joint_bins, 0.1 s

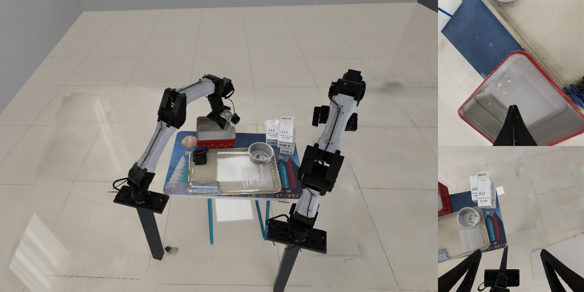R joints -13 76 97 -83 -5 -12, 275 -356 311, 49 -2 -87, 0 -100 2, 95. L joints -24 138 131 -76 9 92, 442 88 86, 4 -19 -98, -90 43 -12, 3. Camera -599 -182 953, 71 19 -68, 26 -96 0

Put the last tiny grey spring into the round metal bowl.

128 128 128 128 128 128 255 128 129 129 128 129 128 0
